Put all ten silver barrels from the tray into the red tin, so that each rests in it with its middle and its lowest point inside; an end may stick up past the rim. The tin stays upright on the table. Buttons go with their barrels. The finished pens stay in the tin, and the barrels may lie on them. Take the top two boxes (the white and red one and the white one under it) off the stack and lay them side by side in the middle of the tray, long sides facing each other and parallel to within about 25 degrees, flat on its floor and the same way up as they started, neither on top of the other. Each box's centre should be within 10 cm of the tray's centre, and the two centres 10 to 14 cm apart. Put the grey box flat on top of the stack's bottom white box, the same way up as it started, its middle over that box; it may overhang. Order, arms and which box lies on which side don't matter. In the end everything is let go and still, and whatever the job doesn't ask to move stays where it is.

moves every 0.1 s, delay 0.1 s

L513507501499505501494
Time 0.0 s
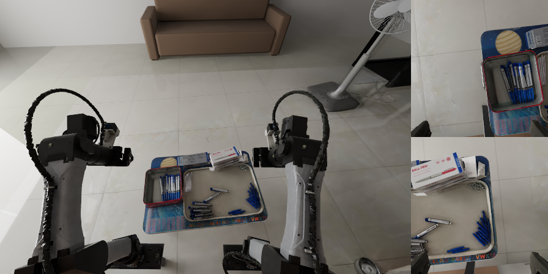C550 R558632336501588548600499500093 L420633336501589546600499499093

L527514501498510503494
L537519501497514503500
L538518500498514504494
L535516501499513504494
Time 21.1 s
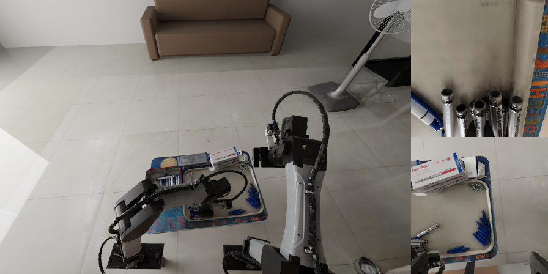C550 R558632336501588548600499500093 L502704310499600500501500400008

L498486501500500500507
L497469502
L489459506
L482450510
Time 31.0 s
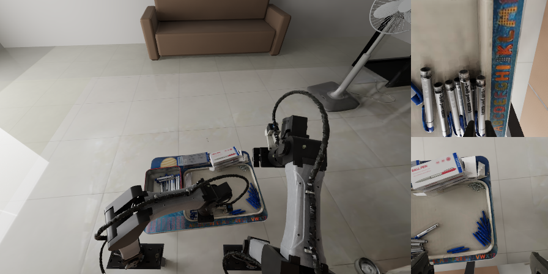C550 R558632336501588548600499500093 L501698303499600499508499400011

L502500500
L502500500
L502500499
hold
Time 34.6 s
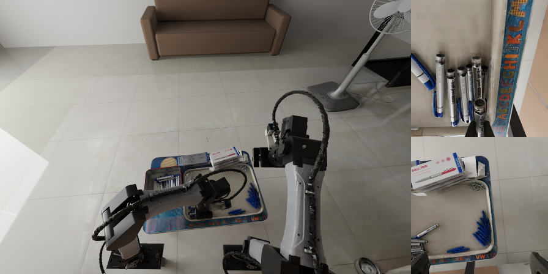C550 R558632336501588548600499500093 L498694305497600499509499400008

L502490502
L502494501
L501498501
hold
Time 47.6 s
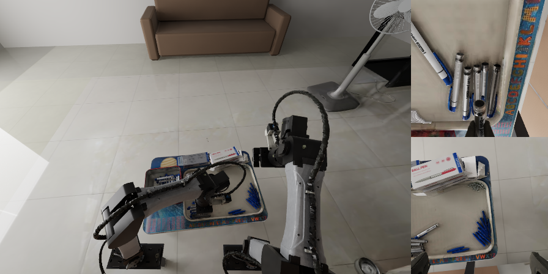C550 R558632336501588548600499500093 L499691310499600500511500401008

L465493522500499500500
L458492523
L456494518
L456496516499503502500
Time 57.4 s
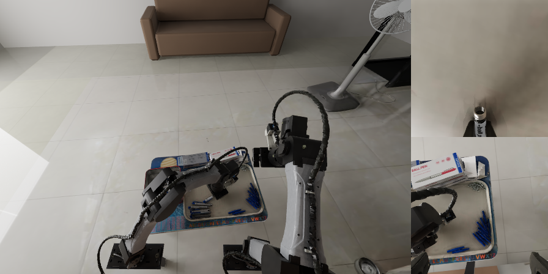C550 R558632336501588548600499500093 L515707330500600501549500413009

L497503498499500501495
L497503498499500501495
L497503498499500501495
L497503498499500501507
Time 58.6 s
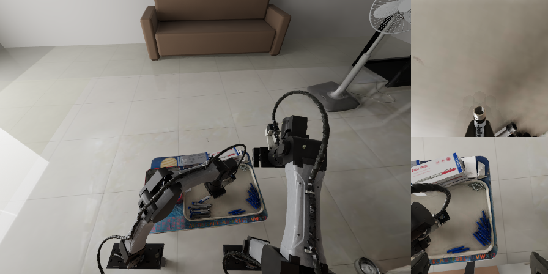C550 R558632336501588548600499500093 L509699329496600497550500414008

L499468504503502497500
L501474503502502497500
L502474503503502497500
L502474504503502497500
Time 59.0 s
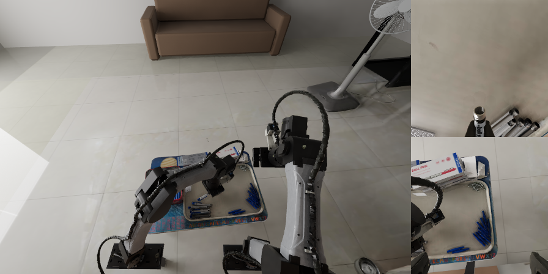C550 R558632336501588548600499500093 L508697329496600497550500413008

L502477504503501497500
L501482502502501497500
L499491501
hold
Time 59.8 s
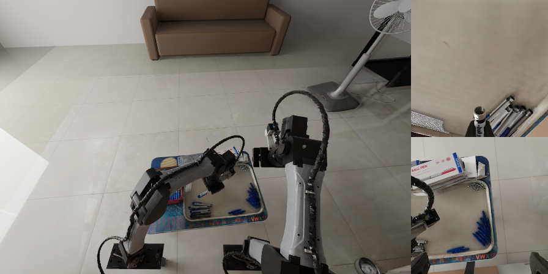C550 R558632336501588548600499500093 L509690330499600500549500413008

L501503500
L501503500
L501503500
L501503500
L501503500
L486500502500502501500
L471497503500505501500
L458495504500508501500
L468490503501507499500
L471486504503508497500
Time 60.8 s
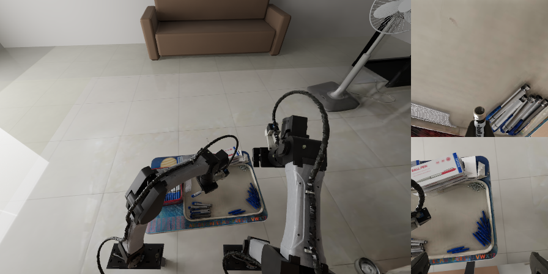C550 R558632336501588548600499500093 L498691331497600497547499412008

L469488503503510497500
L459491501501511499500
L470492503501509499500
L470493504502509499500
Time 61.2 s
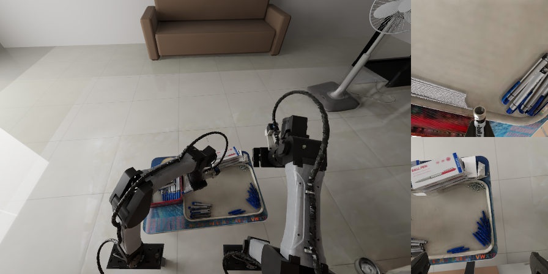C550 R558632336501588548600499500093 L487688334498600499541500409008

L467496502501511499500
L458497500501512499500
L469495502501509499500
L470495502502510498500
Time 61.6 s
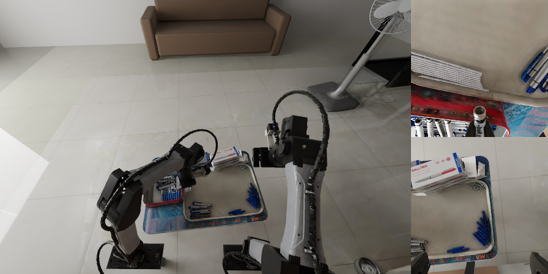C550 R558632336501588548600499500093 L476688335498600498535499406008

L469496502502512499500
L460498500501512499500
L470497501501509499500
L472500501501511499500
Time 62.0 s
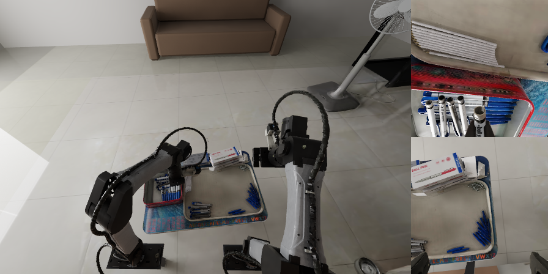C550 R558632336501588548600499500093 L465688337498600498529499404008

L475504500501513499500
L476505498501512499500
L482510499501509499500
L492512500502507499500
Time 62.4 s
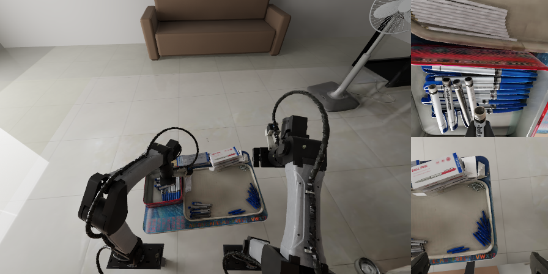C550 R558632336501588548600499500093 L457690337498600498520498402008

L497515500502505499500
L498514500502503499500
L498512500
L498511500
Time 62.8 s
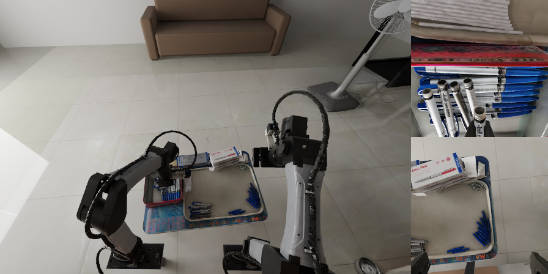C550 R558632336501588548600499500093 L456694337499600499516499401008

L498509500
L498510499
L499512498
L499512497
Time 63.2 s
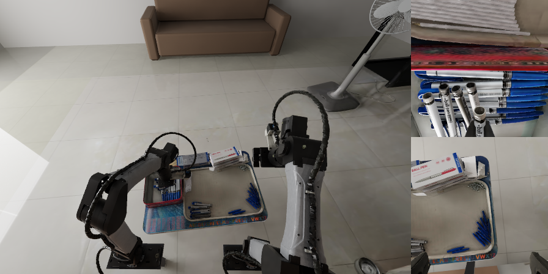C550 R558632336501588548600499500093 L456696338499600501516501401008

L499510497
L499508497498501500514
L499507496498501500513
L498507495498500500508
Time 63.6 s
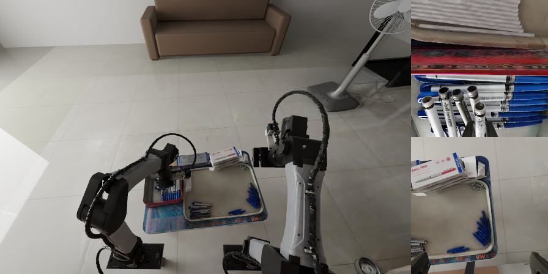C550 R558632336501588548600499500093 L456696338500600501516501401021

L498507495
L499506496
L500503498
hold
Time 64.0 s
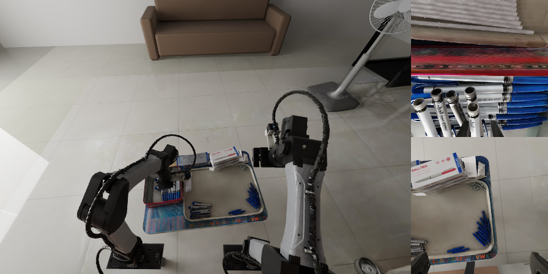C550 R558632336501588548600499500093 L456698337499600500516500401021

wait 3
L504485497500501500500
L507470495499502500500
L518466488500503500505
L530465483501503499505
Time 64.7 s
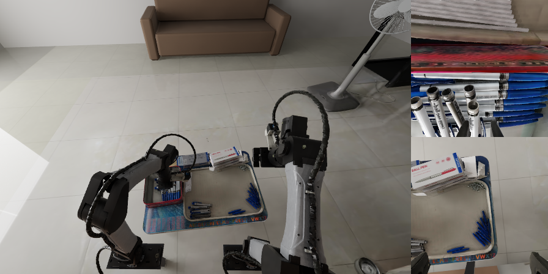C550 R558632336501588548600499500093 L457695337499600499514499401023

L537475475501502499509
L538482472500500500506
L537487474
L527489481501496499500
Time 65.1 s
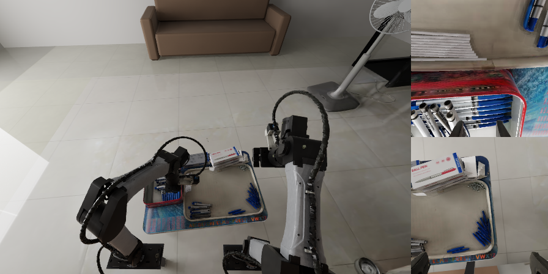C550 R558632336501588548600499500093 L469691328498600498507498400031

L527489481502495499506
L530489480502496499506
L535489476502496499500
L528490481502497499500
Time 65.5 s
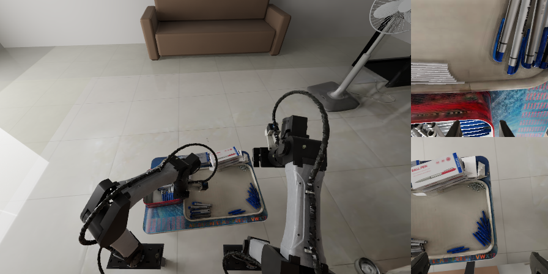C550 R558632336501588548600499500093 L479691321498600499506499400037

L528490483502496498506
L531490483502496498506
L533490483502496498500
L534497482501497499500
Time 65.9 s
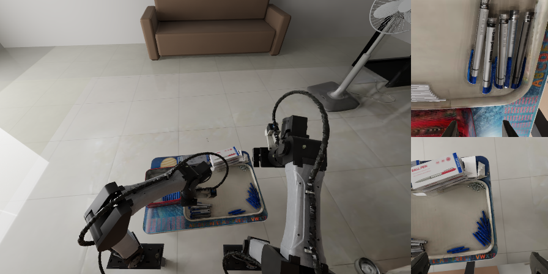C550 R558632336501588548600499500093 L488690314499600500505500400042

L527504486500496500500
L522508489500496500500
L517503495501496498500
L515504499502497497495
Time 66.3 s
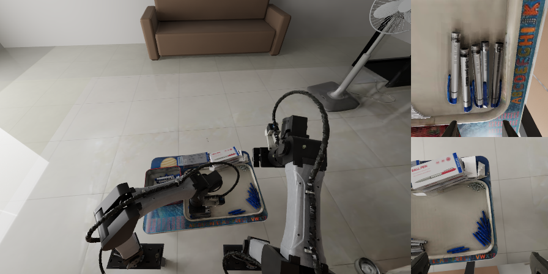C550 R558632336501588548600499500093 L493693309496600499505499400042

L512506500502497497495
L510509500502498498495
L507510498
L506510498
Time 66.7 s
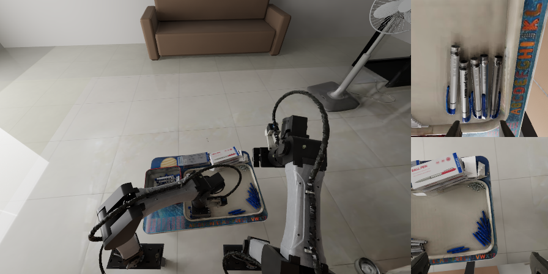C550 R558632336501588548600499500093 L495696309498600500506500400036

L506509498
L506509498
L506508498
L505505499
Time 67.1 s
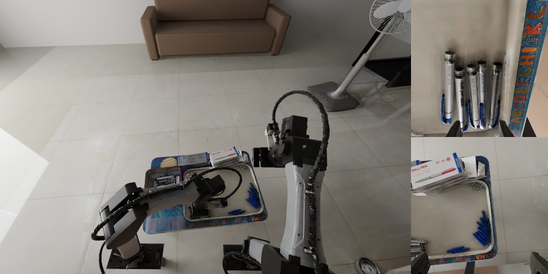C550 R558632336501588548600499500093 L496698308498600500506500400036

L505503500
L504501500
L503501499
L502500499
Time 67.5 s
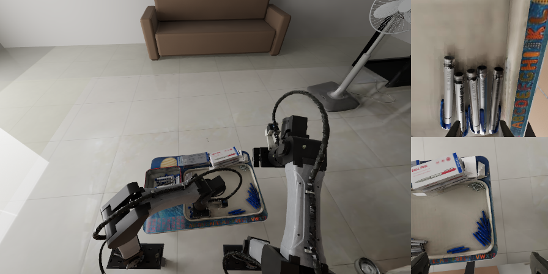C550 R558632336501588548600499500093 L496699309499600500506500400036

L502500499
hold
hold
hold
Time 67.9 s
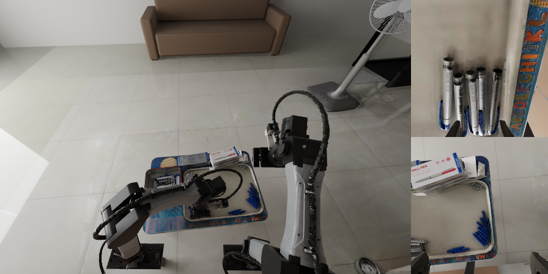C550 R558632336501588548600499500093 L497699308499600500507500400036

hold
hold
L502502499
L504504497
L505505498
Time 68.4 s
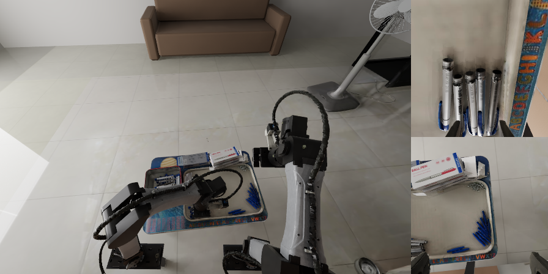C550 R558632336501588548600499500093 L497700308499600500507500400036

L505504499
L502509501
L501513502
L501516501
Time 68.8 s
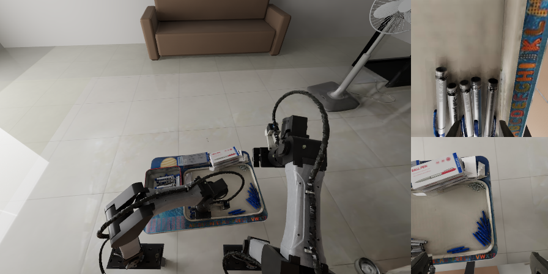C550 R558632336501588548600499500093 L499702307499600500507500400036

L500516501
L501512502
L502508502
L502505502
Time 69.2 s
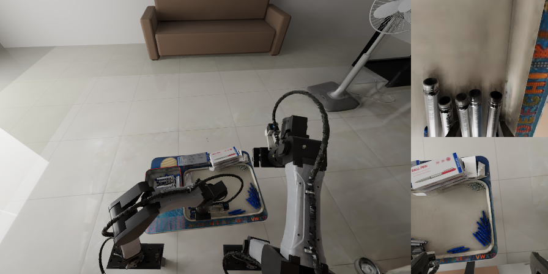C550 R558632336501588548600499500093 L498706307499600500508500400036

L501504501
L501504501
L501504501
L500504501500500500495
L500504501500500500495
L500504501500500500494
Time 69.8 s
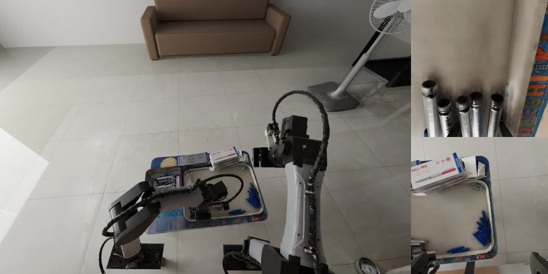C550 R558632336501588548600499500093 L499706307499600500508500400032

L500504501500500500494
L499504500500500500494
L498504500500500501494
L498504500500500501495
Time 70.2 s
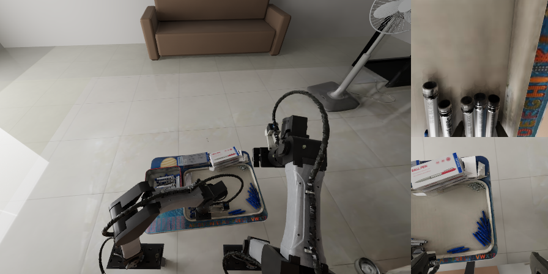C550 R558632336501588548600499500093 L499706307499600500508500400027

L498504500500500501495
L498490500500500501507
L497476500
L496467503
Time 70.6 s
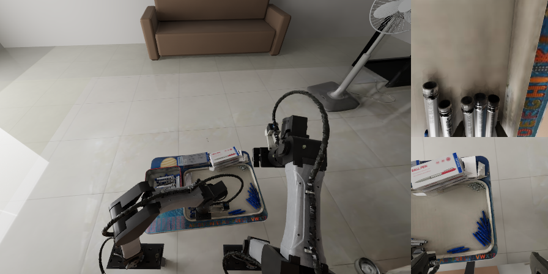C550 R558632336501588548600499500093 L499706307499600500508500400027

L493458505
L489452508
L483450511
L484459508
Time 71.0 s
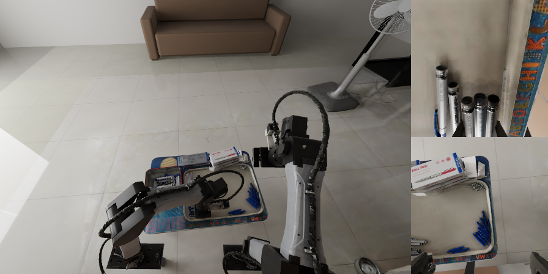C550 R558632336501588548600499500093 L497699309498600500509500400027

L489470504
L494479500500503500500
L496481500501503499500
L499481501501503498500
